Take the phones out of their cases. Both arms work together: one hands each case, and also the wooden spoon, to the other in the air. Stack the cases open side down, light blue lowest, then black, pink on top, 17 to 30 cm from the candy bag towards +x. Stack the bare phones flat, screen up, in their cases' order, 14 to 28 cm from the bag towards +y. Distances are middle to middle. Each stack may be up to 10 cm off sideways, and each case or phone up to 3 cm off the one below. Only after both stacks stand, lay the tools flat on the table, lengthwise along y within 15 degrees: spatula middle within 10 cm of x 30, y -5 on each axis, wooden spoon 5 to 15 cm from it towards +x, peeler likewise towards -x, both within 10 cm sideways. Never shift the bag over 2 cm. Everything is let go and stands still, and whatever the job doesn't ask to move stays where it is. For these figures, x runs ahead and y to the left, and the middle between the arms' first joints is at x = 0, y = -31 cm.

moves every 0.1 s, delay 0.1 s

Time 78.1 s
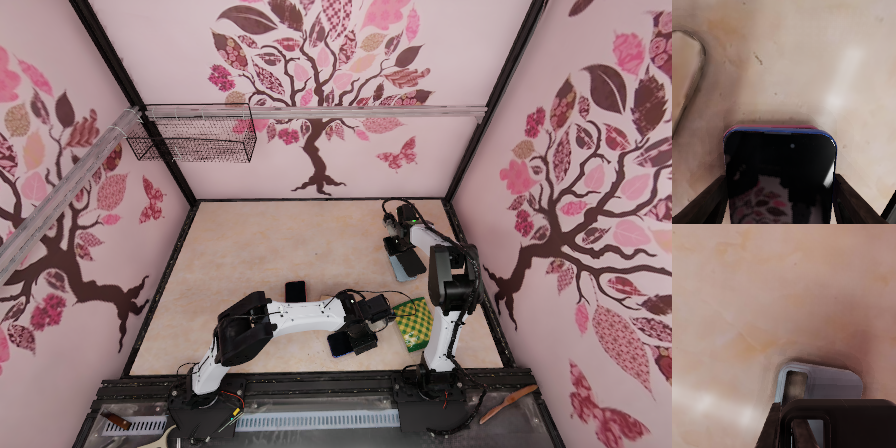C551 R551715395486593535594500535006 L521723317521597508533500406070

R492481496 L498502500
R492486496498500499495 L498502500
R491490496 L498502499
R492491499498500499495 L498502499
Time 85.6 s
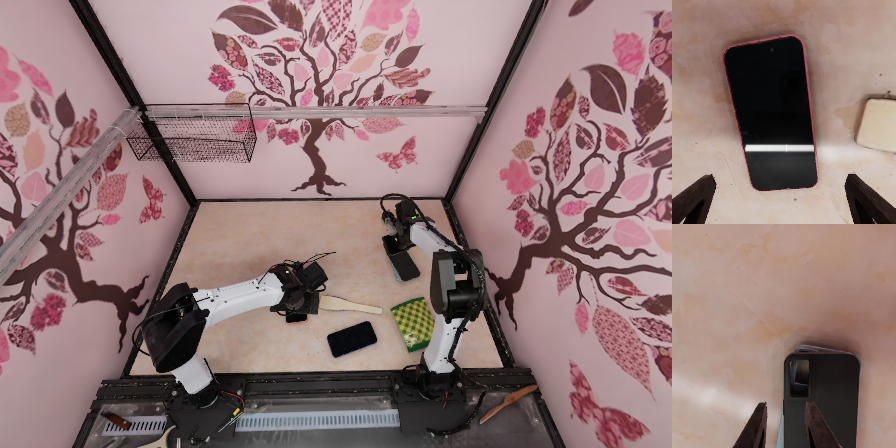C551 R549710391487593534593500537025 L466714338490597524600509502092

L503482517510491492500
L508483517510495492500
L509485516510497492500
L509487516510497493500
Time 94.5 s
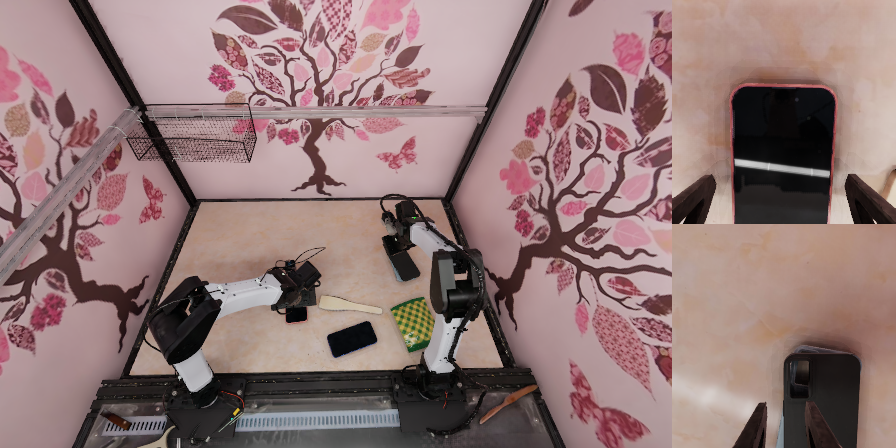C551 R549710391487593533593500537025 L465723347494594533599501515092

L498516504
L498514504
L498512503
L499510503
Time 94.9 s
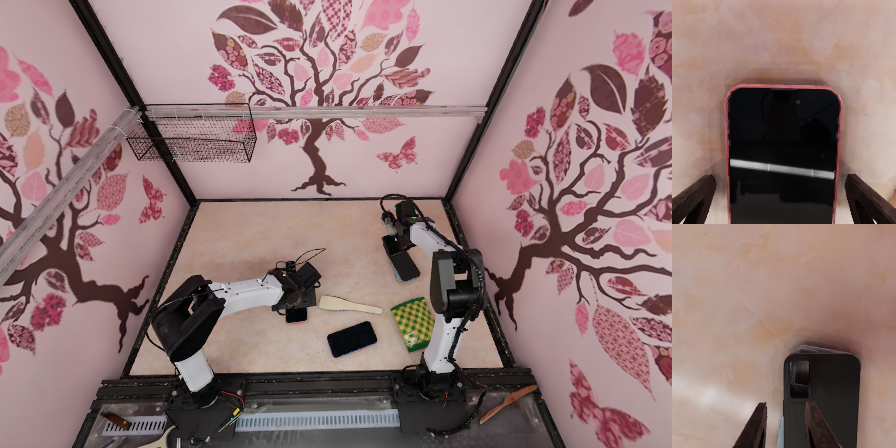C551 R549710391487593533593500537025 L465724348494594534599501515092

L498510503
L498510503
L498510503
L498509502
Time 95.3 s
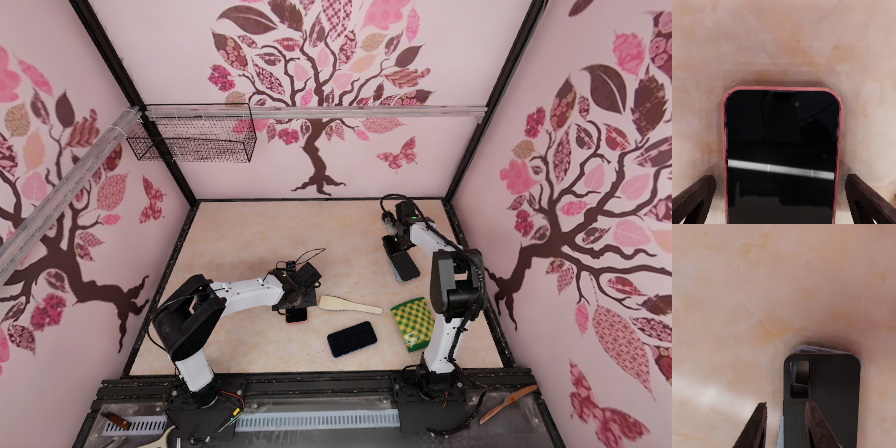C551 R549710391487593533593500537025 L465725348494594534599501515092

L498507501
L498507499
L497507498498500502500
L497507497498500502500
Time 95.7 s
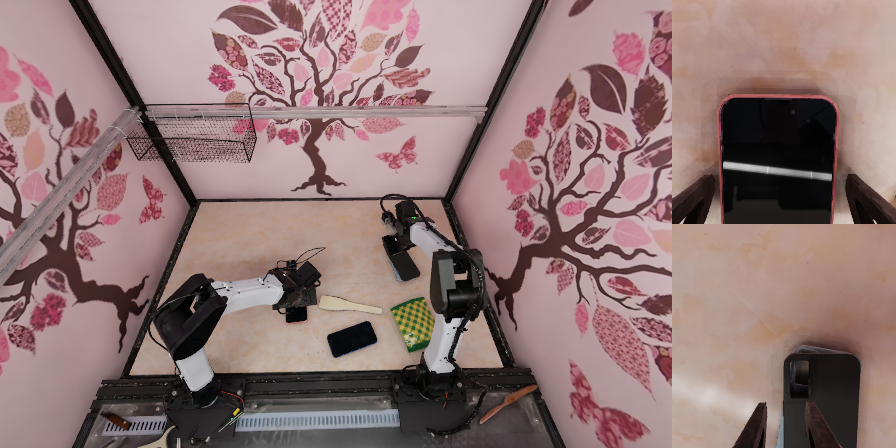C551 R549710391487593533593500537025 L465725349495594535599500514092

L497507497498500502500
R495495499500501505500 L497506497498500502471
R490491498499502510500 L497506497498500502471
R483485497499503516500 L496506497498500502483
R478478496499504521500 L496506496497500502490
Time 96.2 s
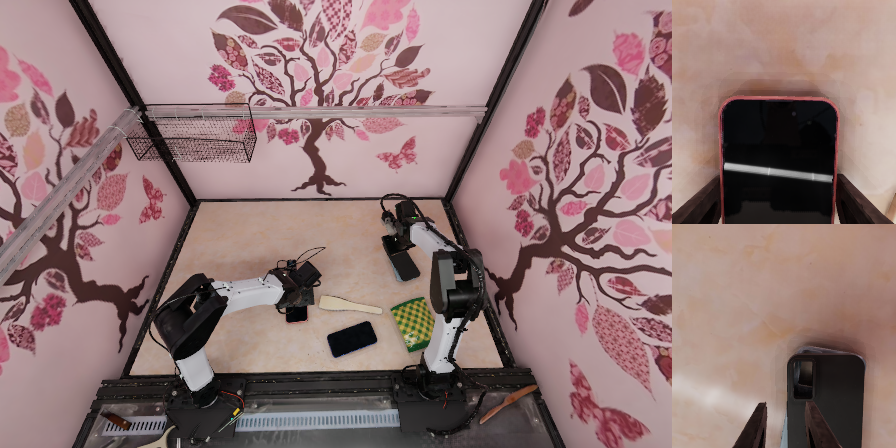C551 R547710391482593533593505535025 L466725350495593535599500514074

R475471495499505525500 L496503496497500502490
R472465494499506528500 L496499495496500502490
R470459494500506530521 L497485496497500501490
R469456494500506532521 L498470497497500501490
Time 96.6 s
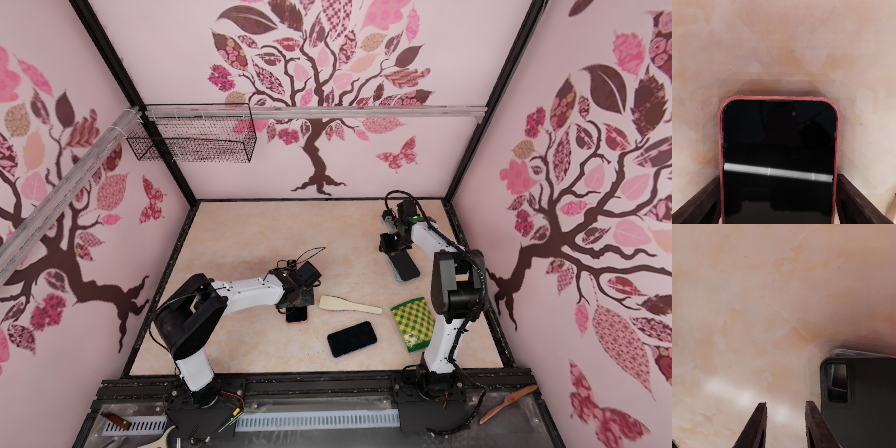C551 R540706390464588531592527529035 L466725349495594535599501513074

R470459493500506530512 L499457503498501496490
R473462495501505528500 L503445511500501490490
R476465497501504525500 L506440517503502485490
R474462498502504526500 L511437523504503479490
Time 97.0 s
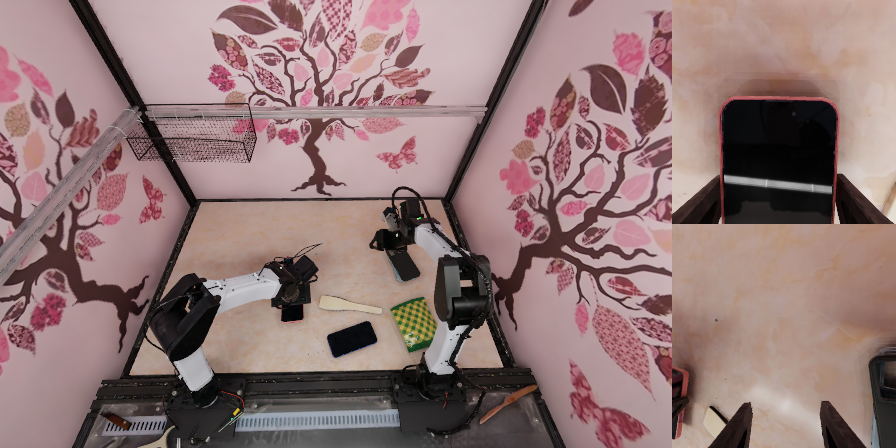C551 R533699387446578531584549521046 L463717350496596528599500514074

R472459498503505529500 L514440525504505475490
R470456497503505531500 L515442527504506472490
R468452498504505532500 L517441529504507470490
R467449500505505532500 L520437530506508468490
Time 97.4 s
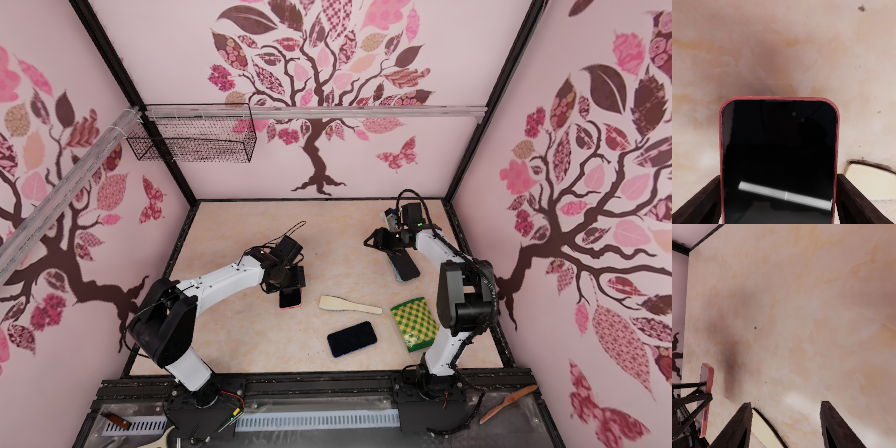C551 R527694385432565534571569512046 L462708357515595526597480515074

R467448500505505533500 L522433531507509466490
R466447499505504533500 L523430531508509465490
R466445499506504533500 L524428531509509465490
R467443500507504533500 L525426531510510465490
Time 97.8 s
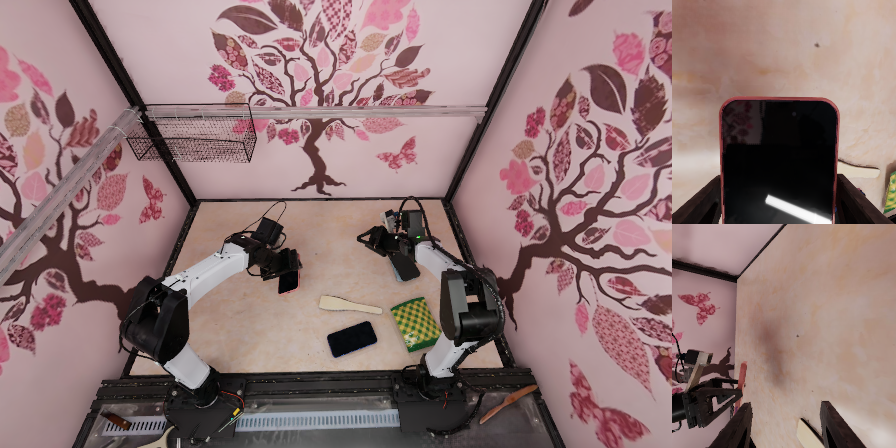C551 R519687384420545539550586503046 L462698365540588525589456514074

R468441500507504532500 L525428531510510465490
R469438500508504532500 L525431531509510465490
R470437500509505532500 L525433530508510465490
R471437500510506533500 L527434527508510465490
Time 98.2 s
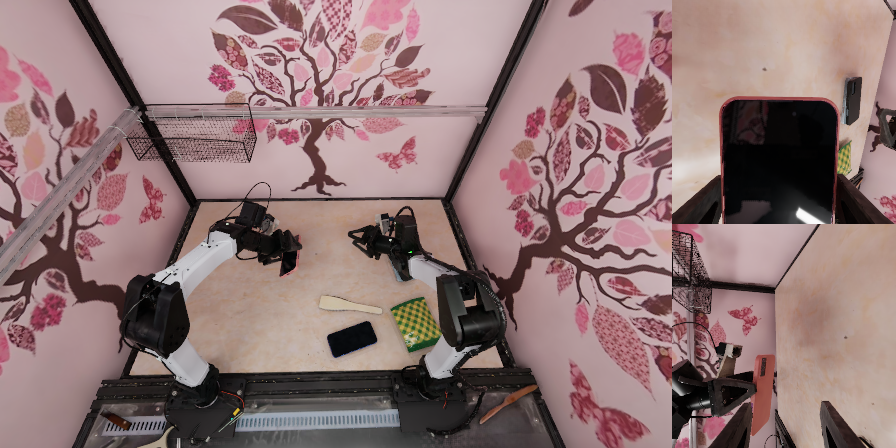C551 R509680383413523544525597498046 L464686374562574526574434511074

R473438502510507532500 L528432526509510464490
R474442506509508532500 L533435521509509464490
R477449509507508530500 L536439517509509466490
R484456508507507524500 L532444512510508472490
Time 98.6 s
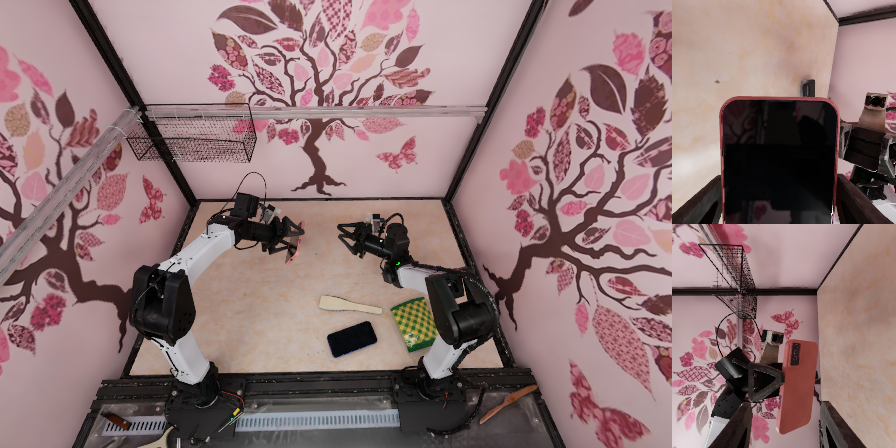C551 R499670383412500548498600497046 L470679382580555524554417509074

R489460509507507521500 L530453506509507478490
R492461509508507518500 L527461500509507482490
R492464509508506516500 L526468496508507485490
R492465509509505514500 L524473494507507487490
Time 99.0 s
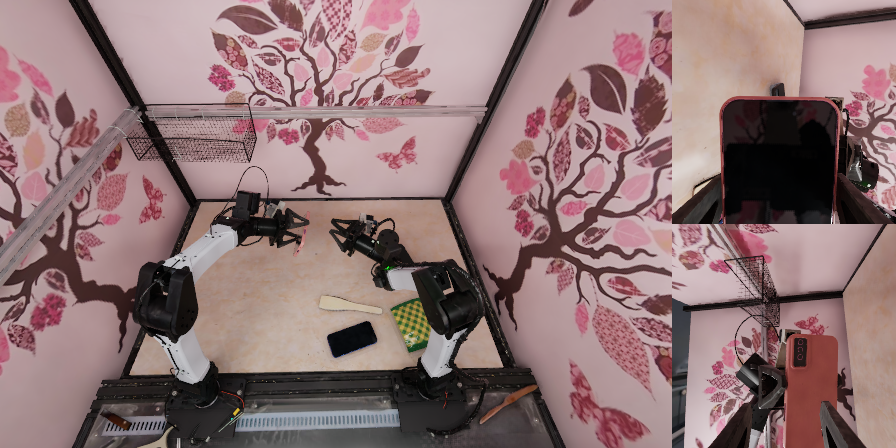C551 R494667384416489553483598495046 L475675384587543525543410507074

R495465508509505512500 L521473496507506489490
R496466507510504511500 L516471497508505490490
R495468506509504510500 L513471497508505492490
R494470507509503509500 L511471496508505492490
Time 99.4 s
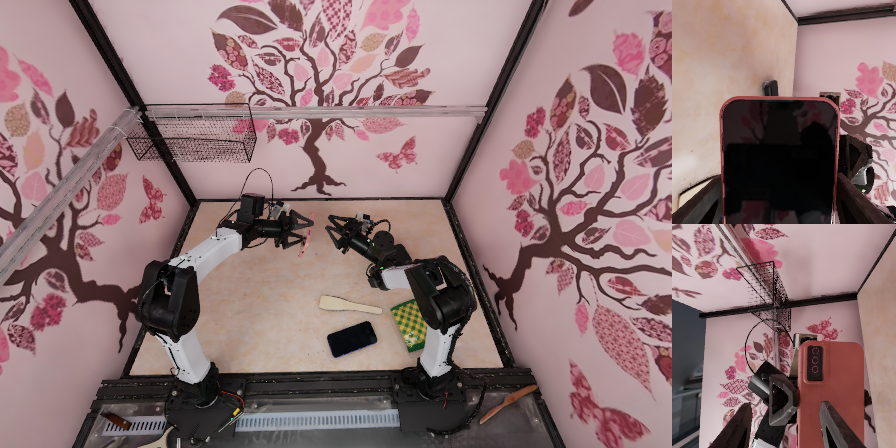C551 R492665387419482555476597496046 L478675384588540525540409507074

R495472506509503509500 L510471496507505493490
R497473504509503507500 L510472496507505493490
R499475502509502506500 L510472495507506493490
R500474500509502505500 L509474496507505494490
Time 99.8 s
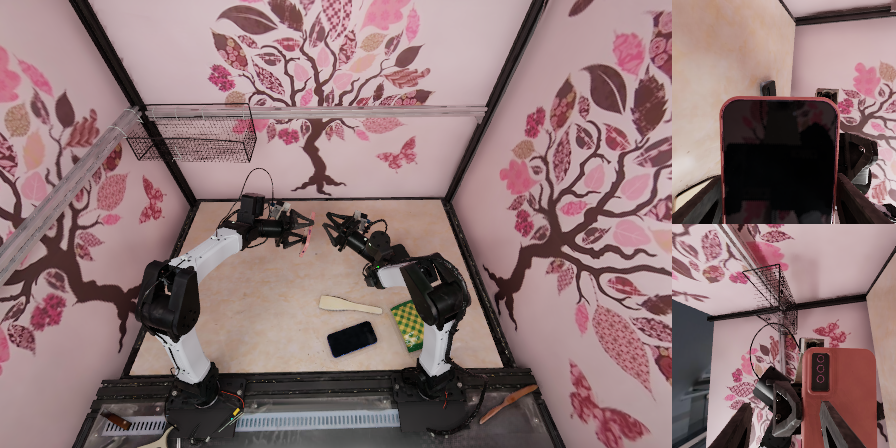C551 R491664388420479557472596496046 L479674384589538524538408506074

R500475500509502504500 L506477497507504495490
R500476500508501504500 L503480499506502497490
R500476500509501504500 L501484500505501498490
R500479499508501503500 L500486500504500499490
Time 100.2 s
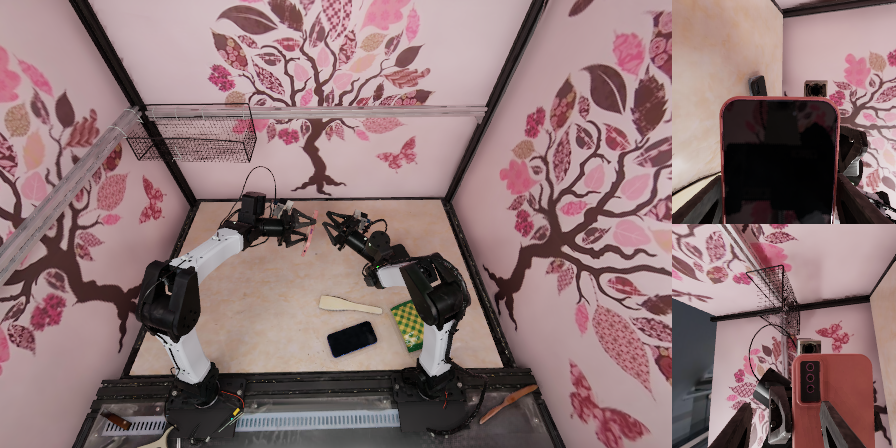C551 R491661388421476557470596499046 L480671383591534522535406502074

R500486499505501502500 L499488501503499499490
R500494499 L499489501
R500497500 L499493501
R501497500 L500498502
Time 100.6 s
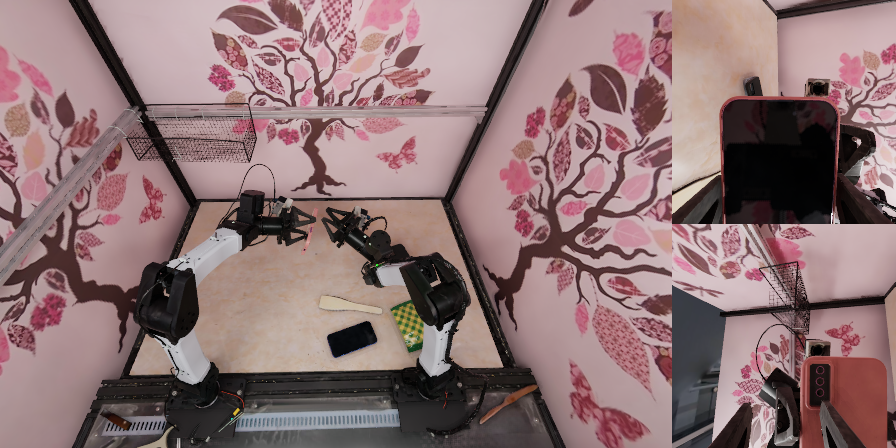C551 R491658388422472556468595502046 L480668383592532523533406499074

R501498500 L499502501
R501498500 L499504501
L499504501
L499504501
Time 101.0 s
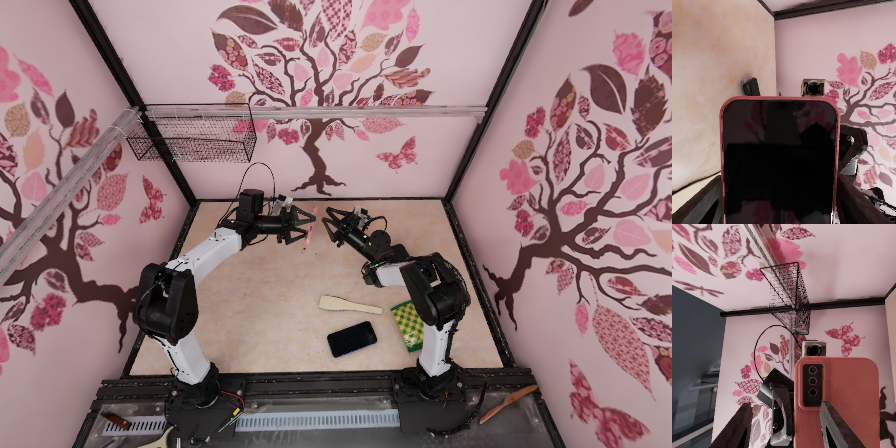C551 R491658388422472556469595503046 L480667383592532523533406499074

L499504501
L500504501
L499503501
L499503501
L500503501
L500503501
L500503501
L500503501
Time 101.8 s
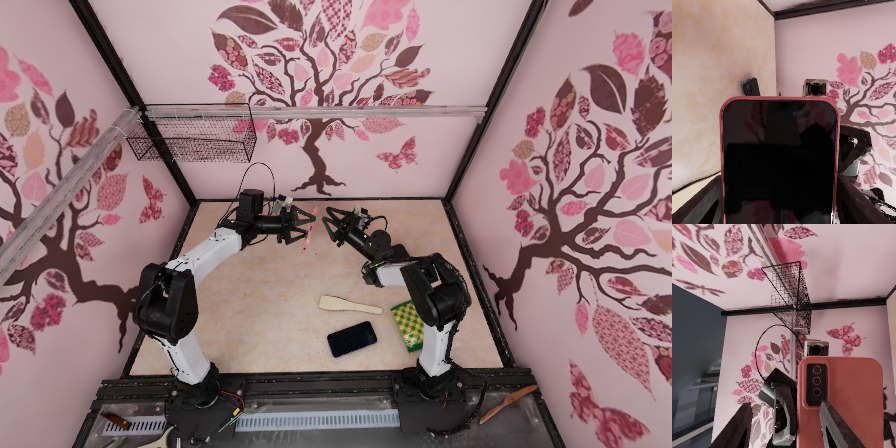C551 R491657388422472556468595504046 L480667383592532523533406499074

L500503501
L500503501
L500503501
L500503500
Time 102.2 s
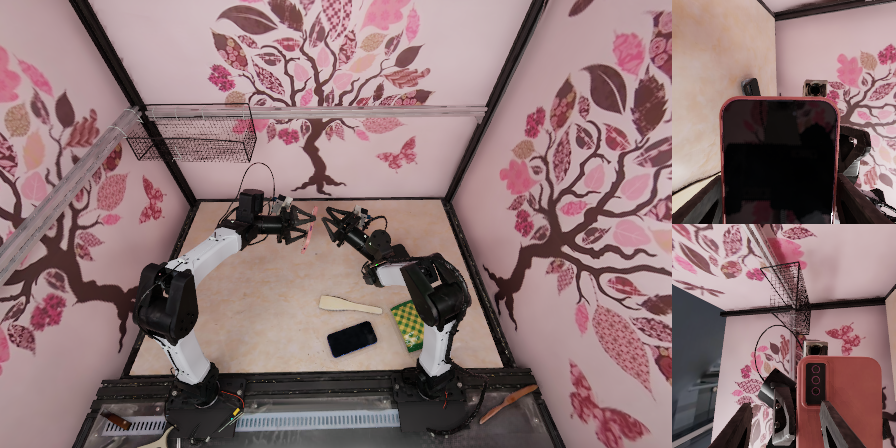C551 R491657388422472556469595503046 L480667383592532523534406499074

R499500499500500500483 L504502497500501501490
R499500499500500500483 L508502495499503501490
R500500500500500500490 L510502493499503501490
L512502491500504500490
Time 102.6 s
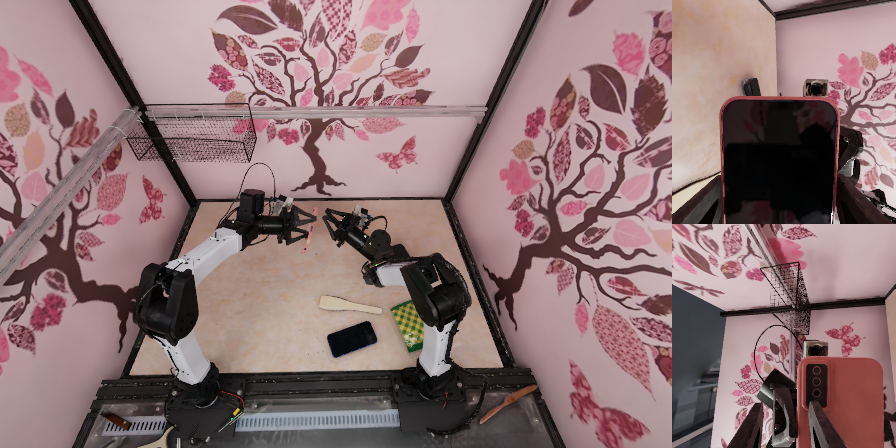C551 R491657388422472556469595503030 L482668382592533522534406499074

L511501492500504500490
L510501493500504500490
R500500500500500500492 L511501492500504500490
R500500500500500500492 L512501491500504500490
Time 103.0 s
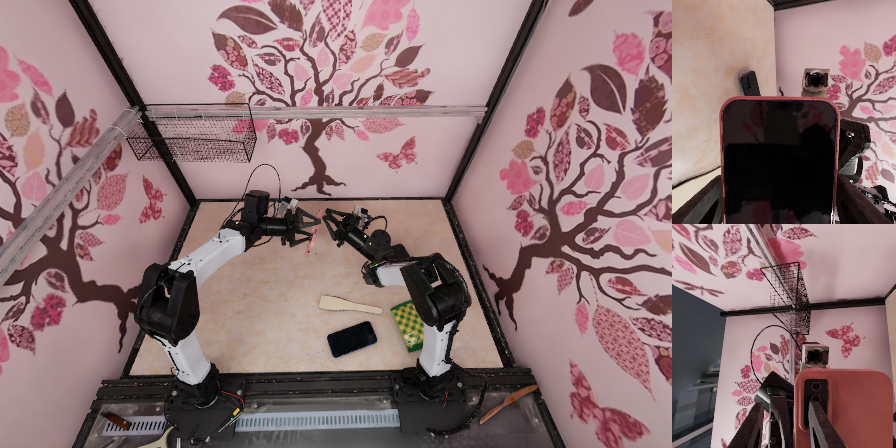C551 R491657388422472556469595503027 L485668380592533519534406498074

R500500500500500500487 L515501489500505500490
R500499500501500500491 L516501487500506500490
R500499499501500501495 L519501484500507500490
R500498499 L523502480499508500490
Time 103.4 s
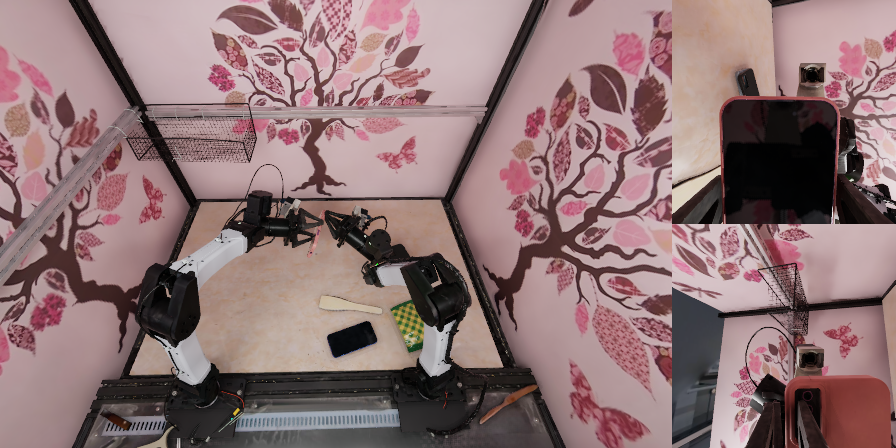C551 R491658389422474557469595502014 L487668380592533519534406497074

R500497498 L525502476499509500490
R499497498 L527502473498511499490
R498498497 L524502473498511499490
R497499497 L514502482498508499490
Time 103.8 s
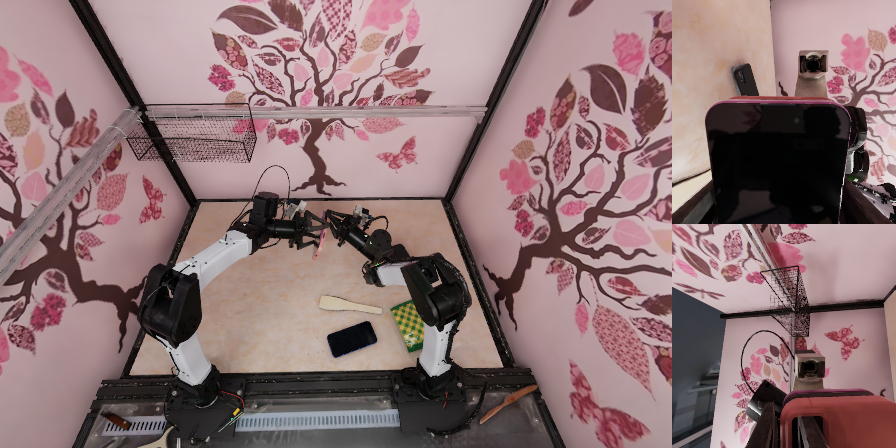C551 R492658389423473557469595503014 L491668377592534517535407495074

R496500497501498500486 L509502485498507499490
R497500497501498500486 L506502487498506499490
R497500497501498500492 L504504489497505499490
R497500497500498500494 L502504491497505499490
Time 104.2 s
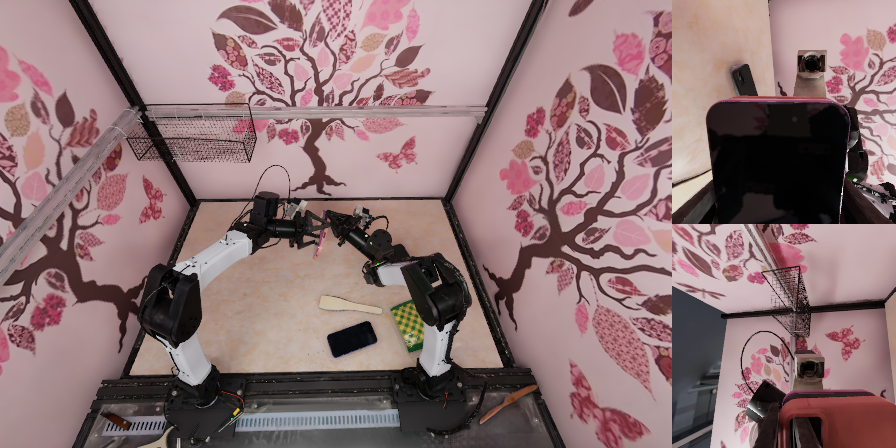C551 R492657389423472557469595504006 L491667377593533517535406494074

R497501497500498500495 L500504493497504499490
R497501498500499500495 L498504495497503499490
R497501498500499500495 L497504495497503499490
R497501498 L498504495497503499490
R498501498 L499504494497503500490
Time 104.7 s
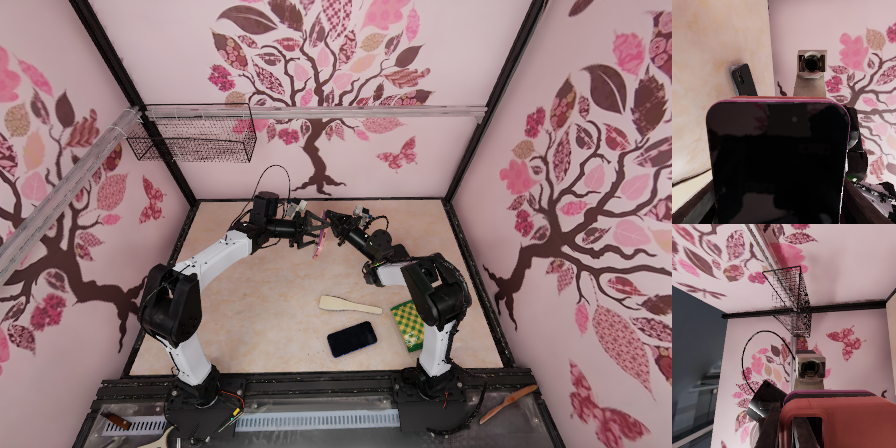C551 R492657389423472557468595504006 L491667377593533517534406494074

R498501498 L499504494497503500490
R498501498 L499504494497503500490
R498501499 L500504494497503500490
R498501499 L500504494498503500490
R499501499 L500504495498503500490
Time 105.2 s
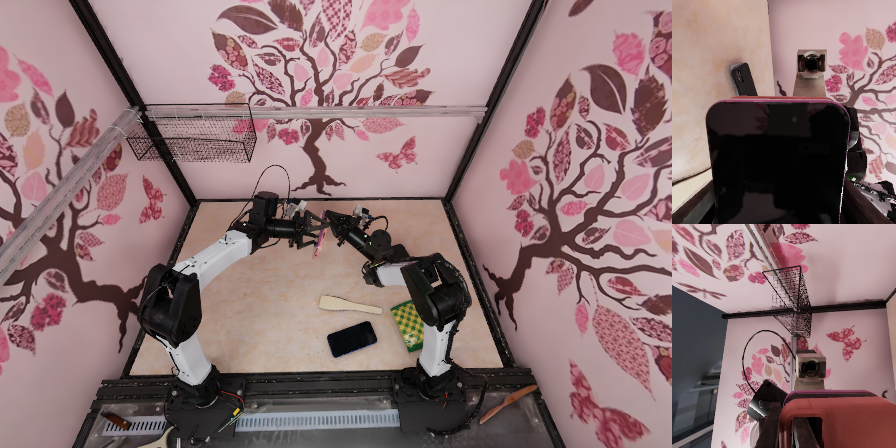C551 R491657389423472557468595504006 L491667377593533516534406494074

L500504495498502500490
L500504496
L500504497
L500504497
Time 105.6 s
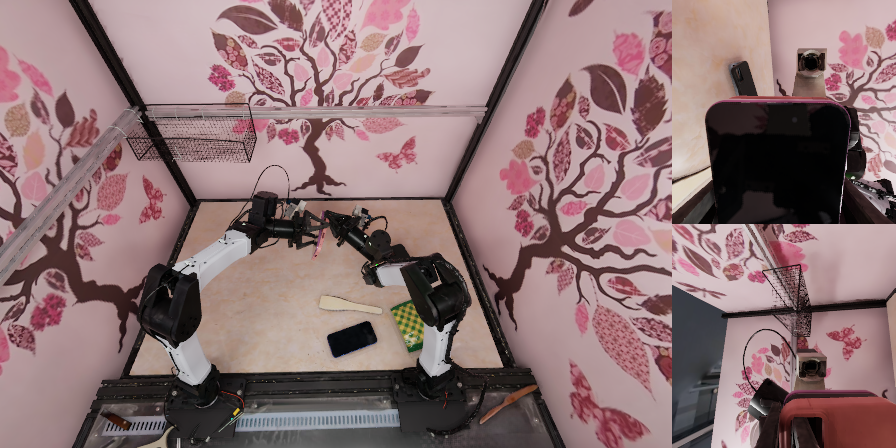C551 R491657389423472557468595504006 L490667377593533515534406495074

L500504498
L500504498
L500504498
L501503498
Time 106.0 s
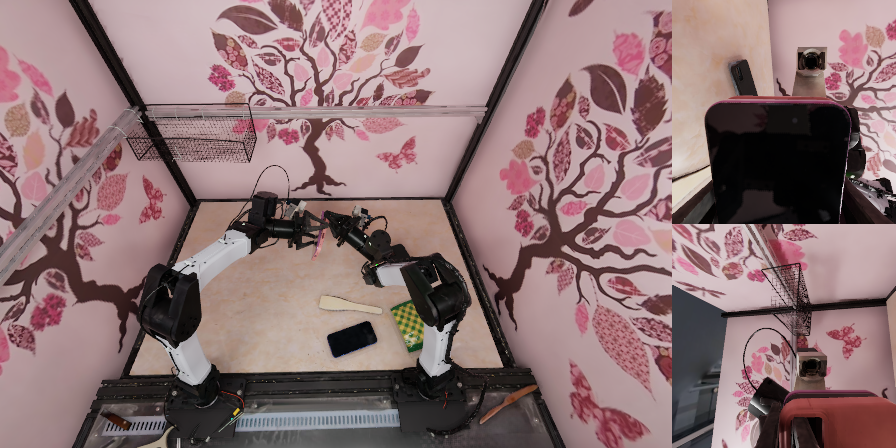C551 R491657388422472556468595503006 L490667376593532515533406495074

L501503499
L501503499
L501503499
L501503499
L501503499
L500503499
L500503499
L501503499
L500502500
L500502500
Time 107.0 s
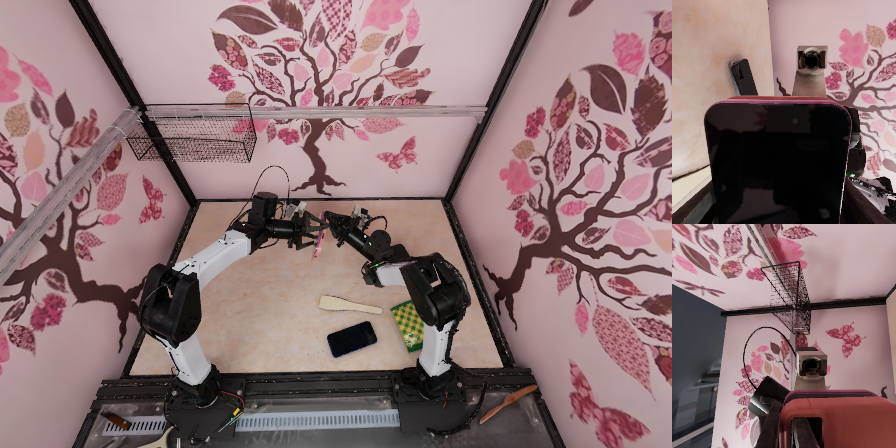C551 R491658388422472556468595503006 L490667376593532514533406495074

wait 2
L500502500499500500519
L501502500500500500519
R502499502 L500500501500500500515
R503499504499503502495 L498496507
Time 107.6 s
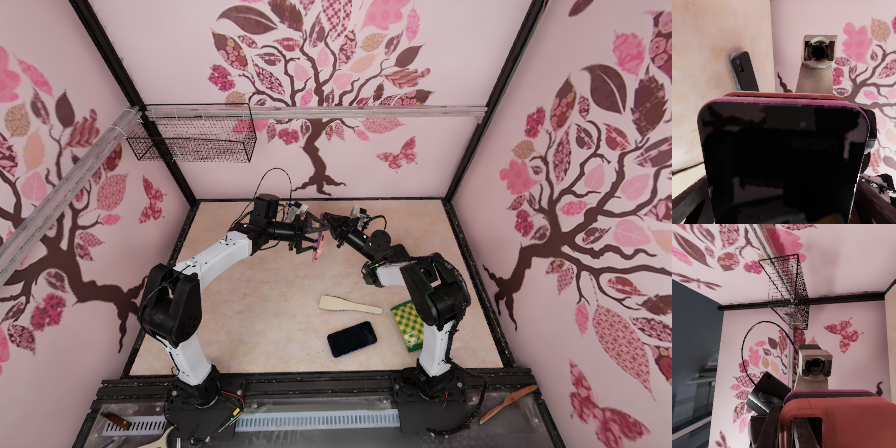C551 R490658387420473553470595504006 L491669374594533511534406497092

R504499505498503502495 L496495509502497500500
R504499505498503502495 L498495508502498500500
R504499505498503502495 L498495508502498500500
R502499503498502502495 L498495507502498500500
